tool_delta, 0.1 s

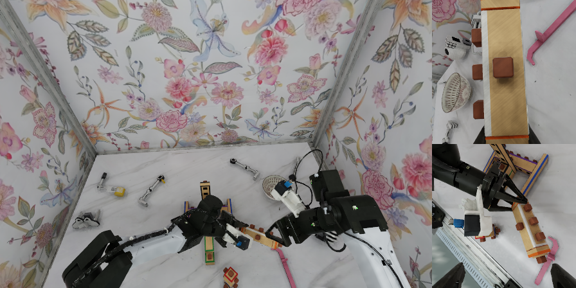R 158 616 268, -57 80 21, 74 39 55, 83. L 77 763 326, 83 53 15, -28 64 -71, 31. Camera 866, -2 72 70, 100 2 0

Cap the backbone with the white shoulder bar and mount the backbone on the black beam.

R499487510507499505501 L520483472512514519469
